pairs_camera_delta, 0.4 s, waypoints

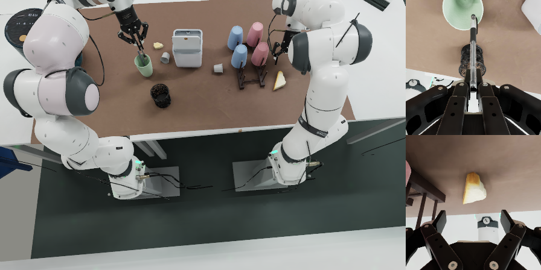R 404 -343 1166, -10 87 48, 99 14 -5, 87. L -267 -379 1005, 19 60 77, 91 -40 8, 9. Camera 1098, -1 -29 -96

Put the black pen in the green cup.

R: grip=+1 | L: position x=-8 y=+11 z=+58 rotation rx=-0.1 ry=-1.4 rz=+1.5 grip=-9
